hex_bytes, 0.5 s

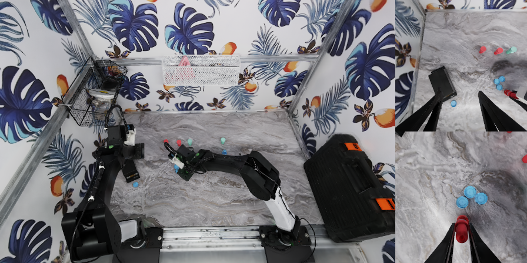R -85 841 417, -36 91 23, 54 0 84, 24. L -298 695 456, -1 81 58, 100 0 2, 65. Camera 881, -1 77 63, 100 2 0

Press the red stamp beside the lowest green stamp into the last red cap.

78D7FA8B3800800800E7C8008008008008008004A1
